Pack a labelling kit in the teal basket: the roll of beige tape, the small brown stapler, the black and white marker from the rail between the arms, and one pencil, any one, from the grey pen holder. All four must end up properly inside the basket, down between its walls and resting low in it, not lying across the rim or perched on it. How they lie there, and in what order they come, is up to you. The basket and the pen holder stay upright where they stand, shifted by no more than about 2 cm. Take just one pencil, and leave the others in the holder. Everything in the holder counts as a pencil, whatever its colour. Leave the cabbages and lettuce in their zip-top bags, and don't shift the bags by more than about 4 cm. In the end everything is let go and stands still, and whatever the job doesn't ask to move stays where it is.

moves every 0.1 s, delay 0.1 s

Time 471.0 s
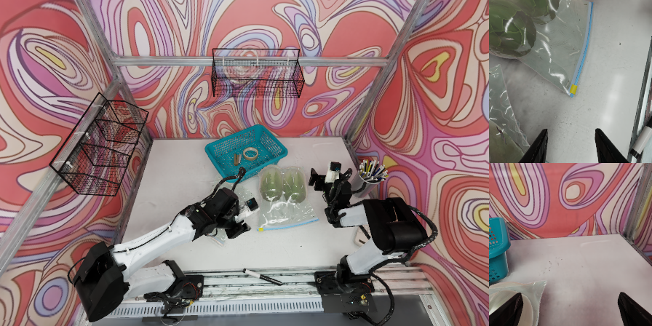C551 R591685397502516599600504498090 L506690332560577523536499407043

L510525422501545496500
L510523428501544495500
L509515444501536494500
L508510456500529494500
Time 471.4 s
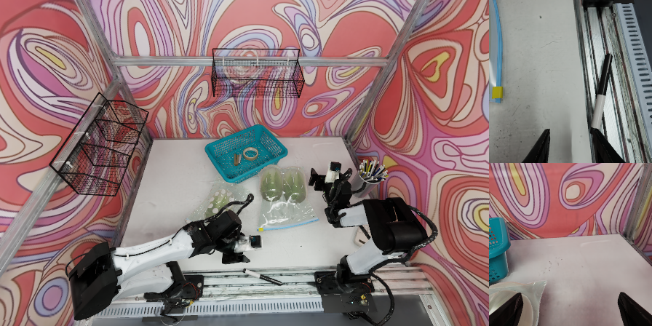C551 R591685397502516599600504498090 L508701308563577494493498400040

L508503474500519494500
L506499485500511495500
L505496492499506496500
L504495493499504497500
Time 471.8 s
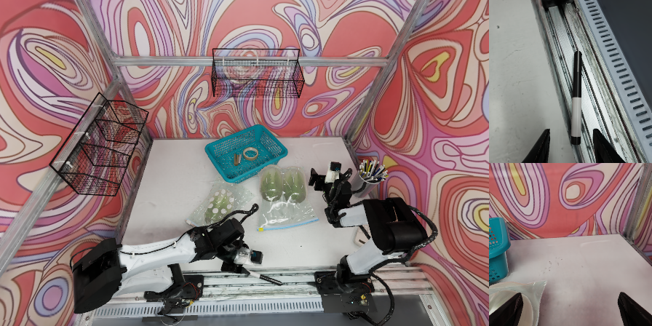C551 R591685397502516599600504498090 L510703301563576484476500403040

L503496493498504498500
L503496494498503498500
L502497495498503498500
L502497497
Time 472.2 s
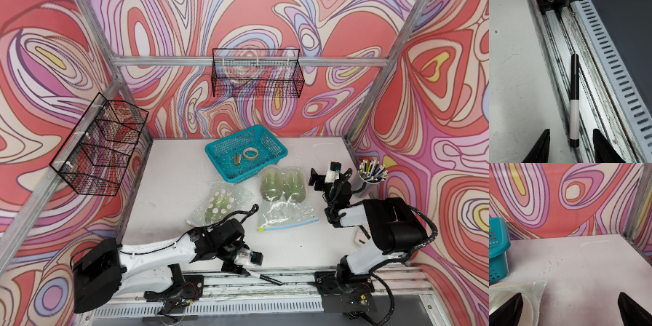C551 R591685397502516599600504498090 L510703300564575482473500404040

L501498498
hold
hold
hold
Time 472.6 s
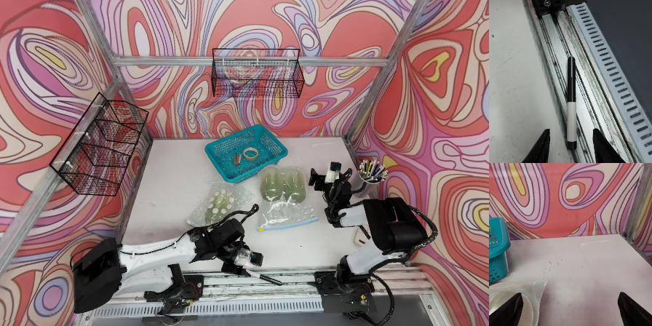C551 R591685397502516599600504498090 L510702299564574480472499404040

hold
L511507497500500500495
L522515493500500500495
L529523491501500500495
L531525495502497499500
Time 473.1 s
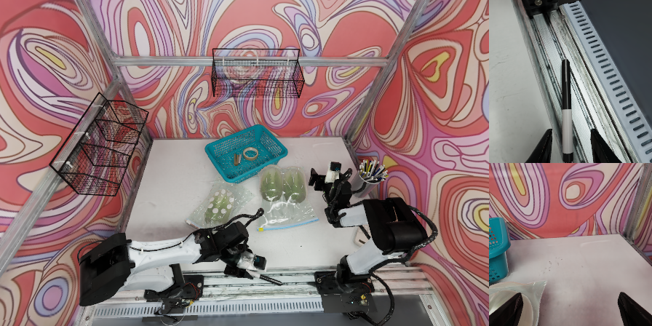C551 R591685397502516599600504498090 L514706296562574476468497405035

L524522502503495498500
L517519505502494497500
L510517507502494497500
L507517506502495498500
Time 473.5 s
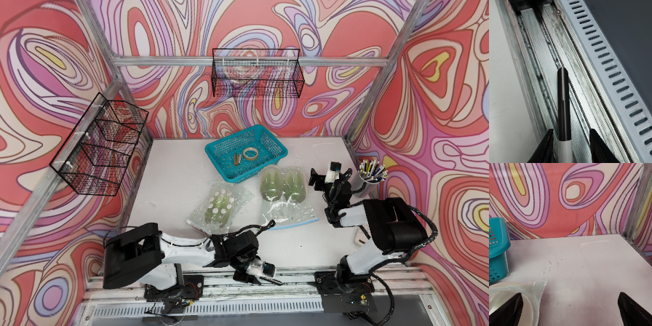C551 R591685397502516599600504498090 L520713294562575476467497406033

L504512505502496499500
L502506505502496499500
L501502505502497499467
L499504504502497500467
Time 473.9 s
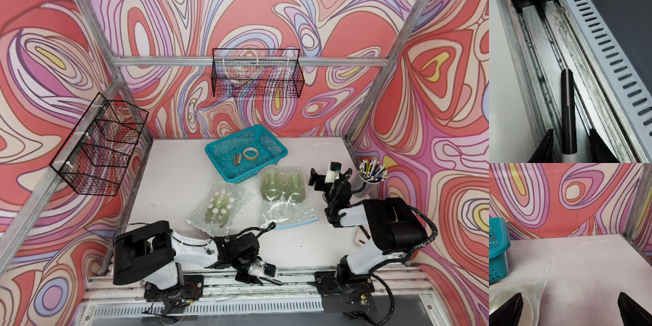C551 R591685397502516599600504498090 L522716294564573477468498405023

L497505504501497501487
L497505503501497502488
L497505503501497502488
L497505503501498502490
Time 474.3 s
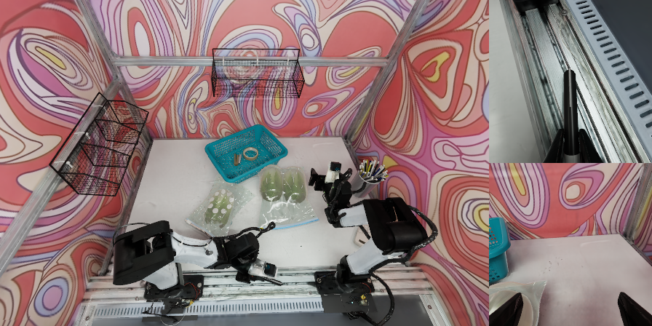C551 R591685397502516599600504498090 L522716295565573478469499405013

L496505502
L496493503501498502490
L496482504500498502490
L496469513500495502490
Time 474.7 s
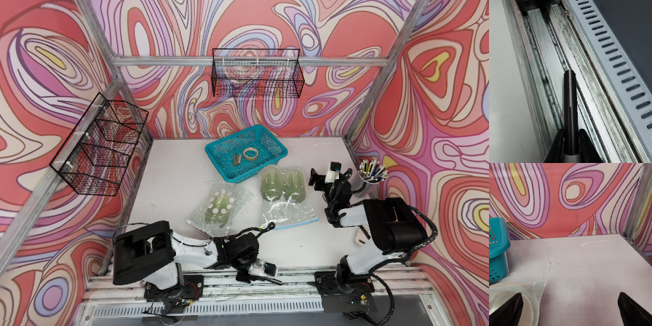C551 R591685397502516599600504498090 L522716295565573479470499405013

L500457521500493500490
L504452533500489499490
L502456538500487500490
L498467532499489502490
